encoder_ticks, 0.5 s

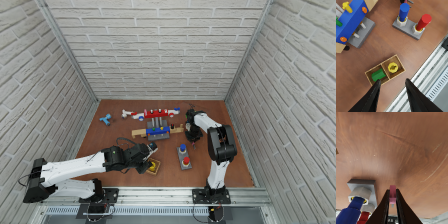R joints 14 107 76 -64 1 -2, 309 -233 48, -10 -3 -99, 26 -97 0, 11. L joints -67 71 55 -46 -9 -16, 137 40 147, 33 -37 -87, -76 -65 -1, 49. Camera -140 -73 889, 64 1 -77, 1 -100 0
2206,3271,2910,1319,2057,2028,11,1283,2854,2672,1526,1943,1866,49

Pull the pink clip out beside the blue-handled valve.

2204,3282,2912,1286,2057,2025,0,1283,2854,2672,1526,1943,1866,50
